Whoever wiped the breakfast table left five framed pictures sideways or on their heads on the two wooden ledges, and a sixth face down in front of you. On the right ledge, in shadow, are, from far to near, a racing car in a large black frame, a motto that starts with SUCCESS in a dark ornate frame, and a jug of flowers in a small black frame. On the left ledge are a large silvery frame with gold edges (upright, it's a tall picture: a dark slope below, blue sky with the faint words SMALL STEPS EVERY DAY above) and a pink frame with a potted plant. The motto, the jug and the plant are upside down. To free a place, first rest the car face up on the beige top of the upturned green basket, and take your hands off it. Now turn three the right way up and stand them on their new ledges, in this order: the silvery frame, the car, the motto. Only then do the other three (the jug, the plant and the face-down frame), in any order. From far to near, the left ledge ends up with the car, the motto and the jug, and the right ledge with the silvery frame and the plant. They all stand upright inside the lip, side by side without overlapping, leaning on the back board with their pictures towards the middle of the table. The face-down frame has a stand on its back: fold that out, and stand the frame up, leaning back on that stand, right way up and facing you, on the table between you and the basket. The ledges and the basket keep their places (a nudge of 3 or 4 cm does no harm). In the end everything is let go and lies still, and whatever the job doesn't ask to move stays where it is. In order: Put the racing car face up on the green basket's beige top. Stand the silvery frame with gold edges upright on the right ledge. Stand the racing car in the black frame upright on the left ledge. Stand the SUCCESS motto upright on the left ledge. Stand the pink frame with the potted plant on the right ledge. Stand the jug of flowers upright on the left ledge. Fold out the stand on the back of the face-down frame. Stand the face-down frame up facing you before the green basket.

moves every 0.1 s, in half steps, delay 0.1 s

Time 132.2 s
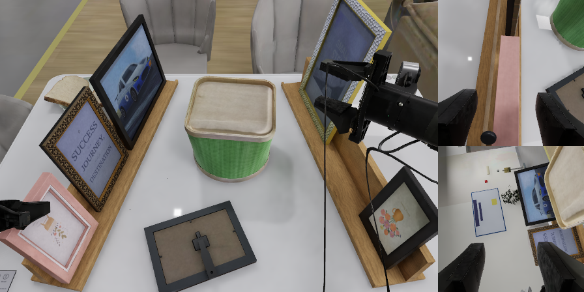C549 R541588362427513567499598480050 L410632327531569566595477479054

L503514503
L503510503
L501506503
hold
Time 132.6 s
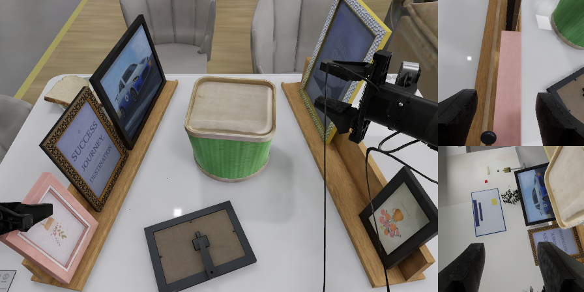C549 R541588362427513567499598480050 L410634327531569566595477479054

hold
hold
hold
L502500501499500502460
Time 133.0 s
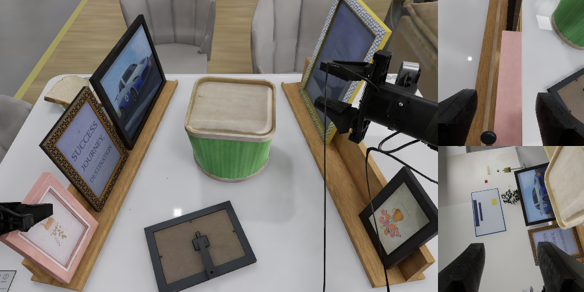C549 R541588362427513567499598480050 L410634328531569566595477479054

L502500501500500500460
L500500500500500500460
L500500500500500500479
L498500499500500500480
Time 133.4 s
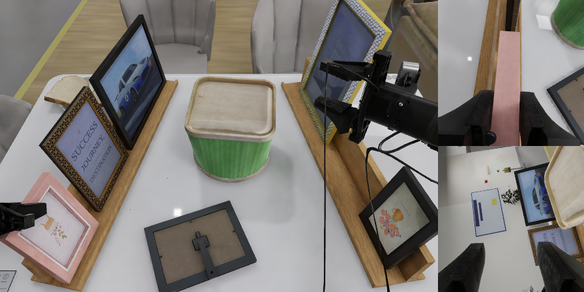C549 R541588362427513567499598480050 L411634328531569566595477479020

L498500499500500500480
L500500500500500500480
R502500501500500500518 L500494500
R502500501500500500518 L500490500498500499490
R503500499500500500509 L503480499
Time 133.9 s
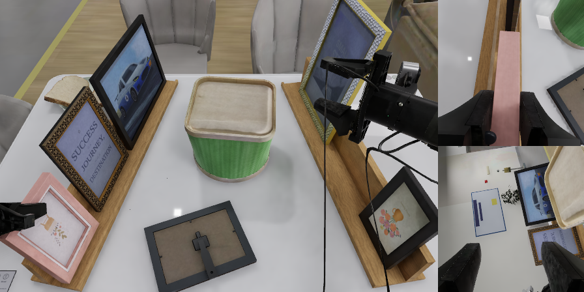C549 R541588362427513567499598480063 L411634328531569566595477479020

L505468498
R504500500 L511454498498500499490
R507500498 L518440498
R507502498 L536430496501500492490
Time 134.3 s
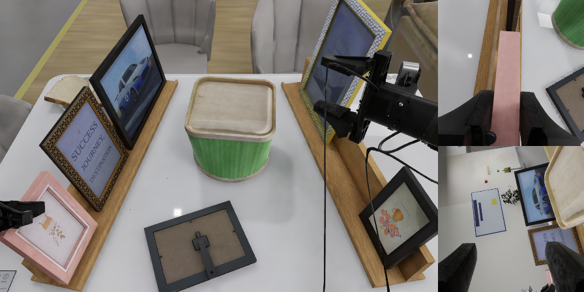C549 R541588362427513567499598480067 L411631328531570564595476480020

R505502498 L549428495501500485490
R503502497 L561430501501498479490
R504500495498498499500 L567430508501496475490
R504500495 L570432517500494470490
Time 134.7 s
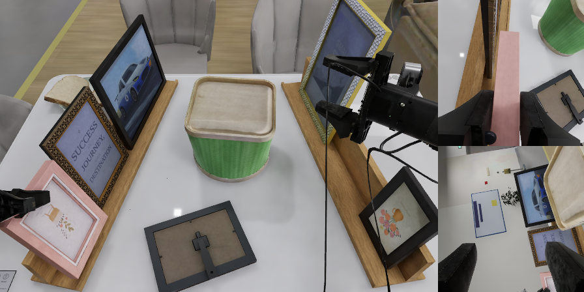C549 R542588362428513568499598480067 L418623328536568564593469481020

R504500495 L575432523500492466490
R501500496 L553446519501494473490
R501500496 L555446524503494469490
R501500496 L561442531502492467490
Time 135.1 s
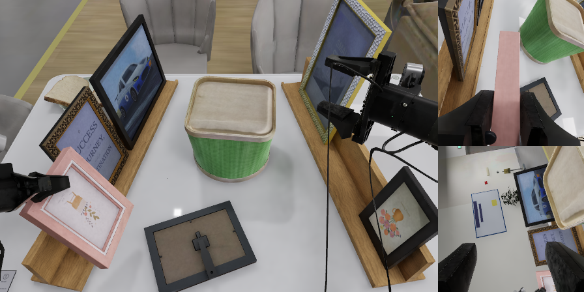C549 R543588362428513568499598479067 L429616330545564563587454485020

L553448530502492471490
R501502496 L555448535502492467490
R503500499 L557446542500490464490
L549448541502488467490
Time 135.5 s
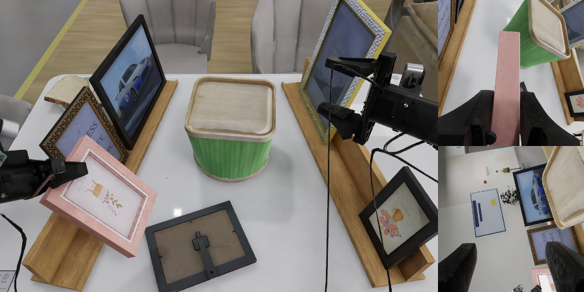C549 R543589361427514567499598479067 L437612333552559561580442488020

L554444543500488464490
R502500501500498500500 L559442547502486460490
L552444543502488465490
R499500502 L556440544501488462490
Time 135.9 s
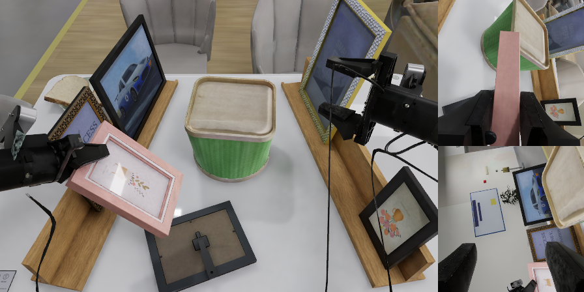C549 R543589361427514567500598479067 L447609339559552562569428494020

L559436547500488460490
L554440543500488464490
R497500501 L557438542499488461490
R496502500 L560434546500488460490
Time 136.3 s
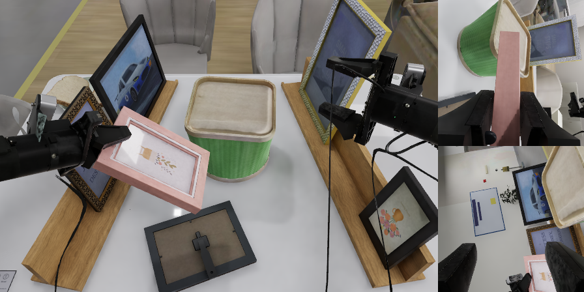C549 R543589361427514566500598479067 L457605347565543562555416501020

R496502500 L552436538500488464490
R493502502 L554432539499488461490
R490502503 L559426541499488457490
R492502504 L548430531500490464490
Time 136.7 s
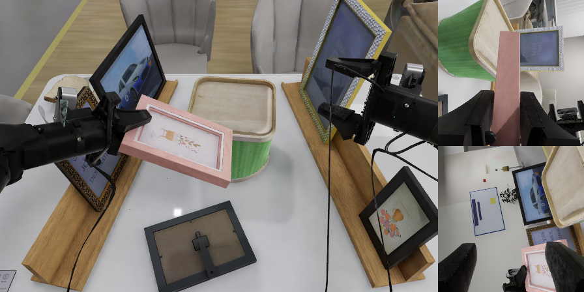C549 R543589361426514566500598479067 L466602354569535564539408508020

R492502505 L554430533501490462490
R491500507 L554430533499492463490
R492500505 L544432525501494468490
R491500507 L540432519502494471490
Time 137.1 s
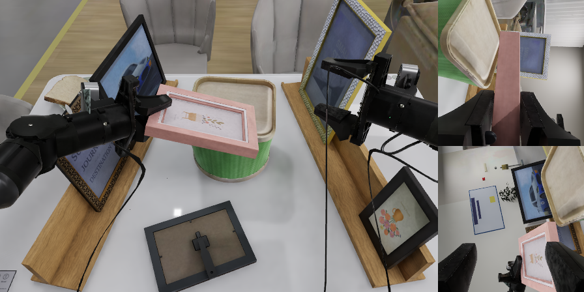C549 R541589361426514565500598478067 L474601360570528566525404515020

R491500507 L538430514504494472490
R490500509 L538428512503494474490
R493498508 L532428505505496476490
R491498507 L525426501508498479490
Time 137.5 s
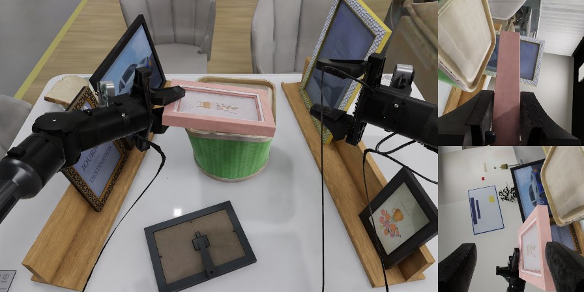C549 R540590362426515565500598478067 L480600365570524568514403520020

R491496507 L520426497509500482490
R491496507 L519426494509500482490
R493496506 L520426492508500484490
R493496506 L520426492510500484490
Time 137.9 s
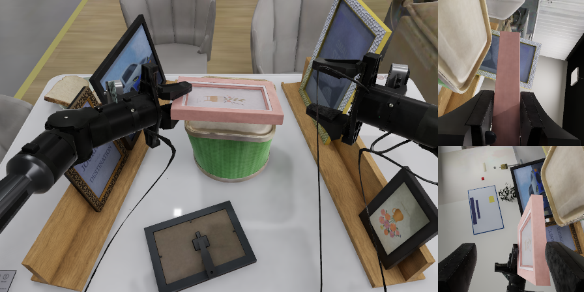C549 R538590362426515565500598478067 L483600368569521569508403523020

R493496506 L519424490510500484490
R493496506 L515424488510502484490
R496496505 L512424485511502487490
R498496506 L509424482512502490490
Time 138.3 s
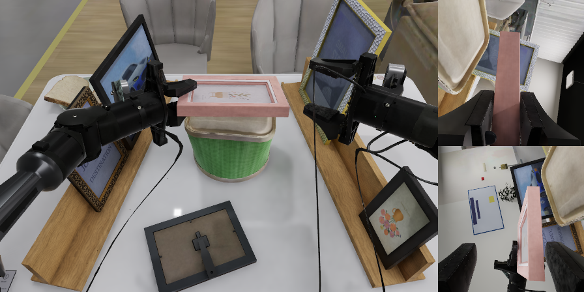C549 R537590363426515565500598478067 L485600370569520569503403525020

R500496504 L506424477514504492490
R500496504 L506424477514504492490
R500494504 L506424477514504492490
R501496503 L505424476514504492490
